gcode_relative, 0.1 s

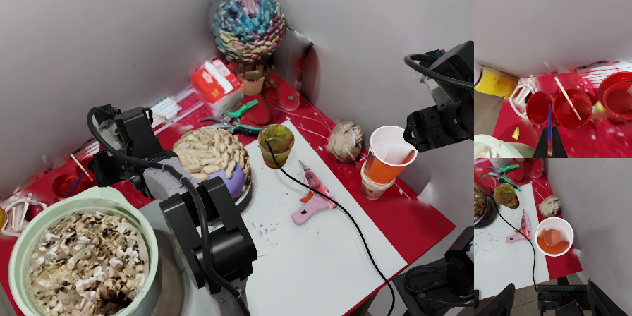R 187 -177 321, 47 1 -88, -1 -100 -1, 72. L 447 376 128, 57 59 -58, 35 -80 -48, 2. Camera -227 327 1138, 49 -19 -85, -36 -93 0

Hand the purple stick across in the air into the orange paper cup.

T1 G91 G1 X1.6 Y3.2 Z-0.7 A0.9 B0.0 C0.0 S41.2
T2 G91 G1 X-2.4 Y-3.0 Z5.3 A0.3 B-0.6 C0.0 S0.4
